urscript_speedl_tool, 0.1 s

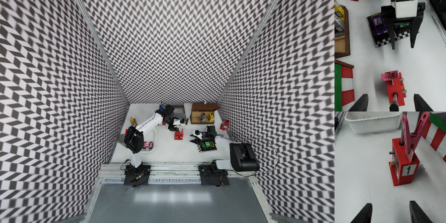R 211 810 346, -88 44 18, 20 1 98, 45. L 91 710 400, 69 72 -12, -23 7 -97, 57. Camera 896, -1 77 63, 100 1 0

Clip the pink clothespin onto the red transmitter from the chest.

speedl(in_tool([0.000, 0.000, -0.004, 0.00, 0.00, 0.00]), a=5) # right
rq_move(150) # right
speedl(in_tool([0.049, -0.002, 0.028, 0.01, -0.19, -0.02]), a=5) # left
rq_move(130) # left
